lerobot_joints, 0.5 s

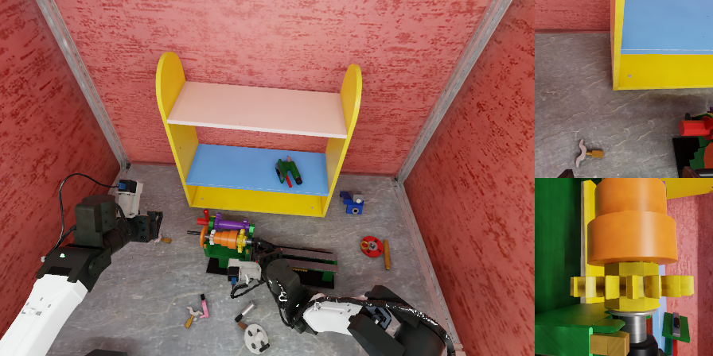R joints 50 96 33 48 22 -76, 328 -10 148, 87 44 -23, 27 -3 96, 27. L joints -2 60 55 -29 5 -3, 336 274 261, 82 -13 -56, -9 -99 10, 63. Camera -60 -33 882, 66 0 -75, 4 -100 3
{"right_j1.pos": 50.2, "right_j2.pos": 95.9, "right_j3.pos": 33.5, "right_j4.pos": 48.4, "right_j5.pos": 22.4, "right_j6.pos": -75.6, "right_grip.pos": 29, "left_j1.pos": -2.4, "left_j2.pos": 59.9, "left_j3.pos": 54.8, "left_j4.pos": -29.2, "left_j5.pos": 5.2, "left_j6.pos": -3.3, "left_grip.pos": 68}

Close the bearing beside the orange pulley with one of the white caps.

{"right_j1.pos": 50.4, "right_j2.pos": 93.7, "right_j3.pos": 34.0, "right_j4.pos": 45.5, "right_j5.pos": 22.0, "right_j6.pos": -76.0, "right_grip.pos": 0, "left_j1.pos": -2.4, "left_j2.pos": 59.9, "left_j3.pos": 54.8, "left_j4.pos": -29.2, "left_j5.pos": 5.2, "left_j6.pos": -3.3, "left_grip.pos": 68}
